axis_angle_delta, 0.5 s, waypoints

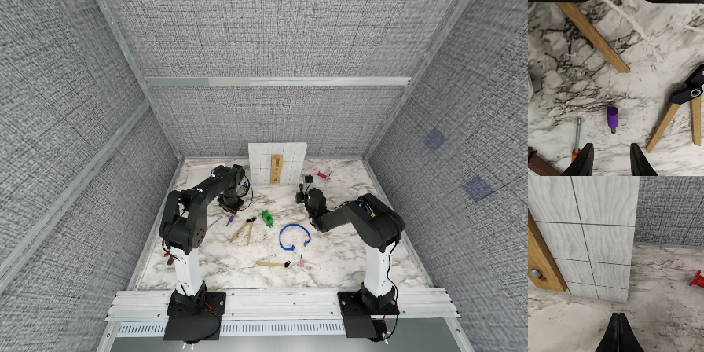R 477 -122 78, 95 17 -25, 17 -99 -1, 2. L 339 214 64, -8 9 -99, -52 -85 -3, 35. Camera -57 67 796, 64 0 -77, 0 -100 0

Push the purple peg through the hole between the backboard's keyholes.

right position: 0.0 0.1 -0.1; rotation: 0.16 0.69 -0.70 0.3
left position: 0.4 0.2 -2.6; rotation: -0.64 0.37 0.67 0.5; gripper: 3.6
